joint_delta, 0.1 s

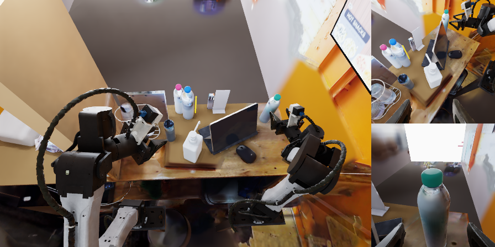R joints -38 101 30 60 -48 -6, 382 -374 142, 98 18 -12, 18 -98 -3, 73. L joints -6 55 87 -78 37 32, 178 112 373, 50 -65 -57, -79 -61 0, 51. Camera -83 34 894, 49 0 -87, -3 -100 -2

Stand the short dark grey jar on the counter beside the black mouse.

R511336481289486437501 L500500500500500500501
